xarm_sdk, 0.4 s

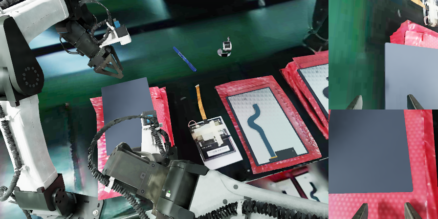R 165 101 93, 56 36 -75, 35 -92 -17, 42. L 399 250 96, -15 -64 -75, -82 -35 46, 52. Camera 40 2 564, 45 15 -88, 17 -98 -8
right.set_servo_cartesian([165.0, 101.2, 93.5, -166.9, -39.7, 12.6])
right.set_gripper_position(376)
left.set_servo_cartesian([399.1, 250.2, 96.0, 148.7, -28.3, -50.8])
left.set_gripper_position(469)

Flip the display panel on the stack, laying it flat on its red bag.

right.set_servo_cartesian([161.5, 132.8, 99.4, -156.7, -42.9, 6.1])
right.set_gripper_position(384)
left.set_servo_cartesian([392.6, 243.9, 92.6, 140.4, -29.6, -44.8])
left.set_gripper_position(470)
